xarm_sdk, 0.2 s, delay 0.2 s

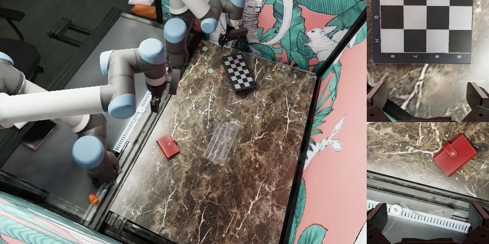R 167 -87 292, -2 0 -100, 31 -95 -1, 85. L 271 526 68, 8 -11 -99, -75 -66 1, 85. Camera 488 -523 1135, -20 42 -89, 90 44 0
right.set_servo_cartesian([166.7, -87.3, 291.6, -179.5, 1.2, 18.3])
right.set_gripper_position(849)
left.set_servo_cartesian([270.6, 525.7, 68.3, 179.4, -8.0, -48.9])
left.set_gripper_position(849)

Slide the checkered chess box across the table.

right.set_servo_cartesian([184.2, -73.6, 282.4, -178.9, 1.2, 22.4])
left.set_servo_cartesian([275.7, 525.2, 49.3, 179.5, -8.1, -49.0])
